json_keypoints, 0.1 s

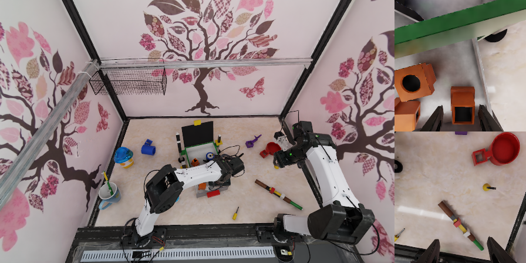R 255 -332 207, 25 5 -97, 24 -97 2, 61. L 229 -47 64, 26 -1 -96, -2 -100 0, 41. Camera -125 60 888, 64 -1 -77, -3 -100 -1
{"right": {"points": [224.6, -337.5, 323.3, 245.3, -292.8, 206.6, 264.5, -371.1, 207.9]}, "left": {"points": [197.7, -46.7, 180.1, 228.7, -78.1, 64.4, 229.9, -16.6, 64.4]}}

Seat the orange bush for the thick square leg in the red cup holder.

{"right": {"points": [224.7, -337.4, 323.3, 245.1, -292.2, 206.6, 264.7, -371.7, 208.0]}, "left": {"points": [199.9, -47.8, 171.9, 230.1, -79.4, 56.2, 231.7, -18.8, 55.9]}}
